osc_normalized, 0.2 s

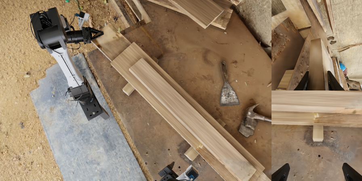R 206 -184 138, 66 20 -73, 29 -96 0, 93. L 212 552 74, 94 -28 -21, 10 -36 93, 33. Camera 106 5 1004, 12 22 -97, 87 -49 0

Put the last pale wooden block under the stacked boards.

[0.000, 0.000, 0.000, 0.000, 0.000, 0.000, -0.99, -0.001, 0.000, 0.002, 0.000, 0.000, 0.000, 1.00]
